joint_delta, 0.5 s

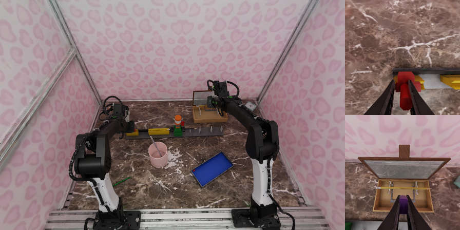R joints 14 126 109 -28 9 8, 587 -190 149, 71 2 -70, 2 -100 0, 14. L joints 2 109 73 -24 2 0, 457 315 69, 49 -1 -87, 1 -100 2, 29. Camera -117 58 883, 63 0 -77, -1 -100 -1

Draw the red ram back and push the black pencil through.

R500518505496502498486 L510478492490495508499
